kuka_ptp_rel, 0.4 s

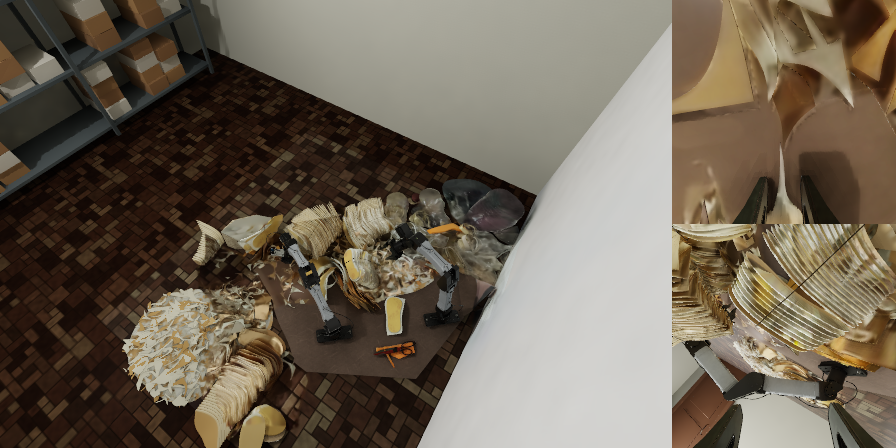R joints 30 104 109 -66 -34 88, 320 -15 291, 7 69 -72, -73 -45 -51, 61. L joints 21 155 141 -66 -13 -49, 504 546 16, 9 28 -96, 95 -32 0, 25. Camera -552 382 1973, 55 -8 -83, -15 -99 0

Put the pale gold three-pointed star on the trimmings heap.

R: GRIP(61.6)
L: PTP_REL {A1 0.05, A2 -1.02, A3 -2.00, A4 1.04, A5 -0.01, A6 0.13}
L: GRIP(23.0)
